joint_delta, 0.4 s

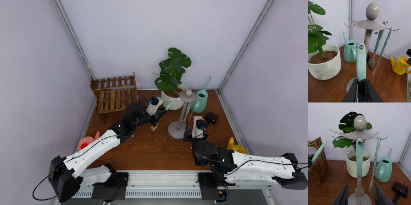R joints 79 50 42 0 77 7, 201 -127 338, 100 4 -4, 5 -100 2, 38. L joints -41 67 56 0 17 -1, 269 3 335, 50 -84 -19, -85 -52 8, 13. Camera -116 52 883, 63 0 -78, 0 -100 0

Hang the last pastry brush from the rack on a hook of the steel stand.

L491483504554486503487
